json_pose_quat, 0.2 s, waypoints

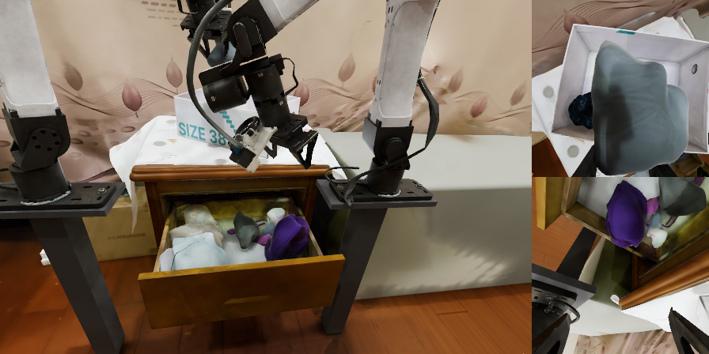R 62 -125 304, 14 -38 -91, 83 55 -10, 91. L 293 28 474, 47 -23 -85, -41 -91 2, 42. Camera -410 -2 523, 86 -14 -49, -13 -99 6
{"right": {"position": [0.062, -0.125, 0.304], "rotation": [0.155, 0.454, 0.867, -0.138], "gripper": 0.091}, "left": {"position": [0.293, 0.028, 0.474], "rotation": [0.066, 0.941, -0.200, 0.265], "gripper": 0.042}}

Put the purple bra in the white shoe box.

{"right": {"position": [0.050, -0.115, 0.268], "rotation": [0.176, 0.420, 0.868, -0.197]}, "left": {"position": [0.328, 0.007, 0.463], "rotation": [0.071, 0.935, -0.225, 0.264], "gripper": 0.036}}
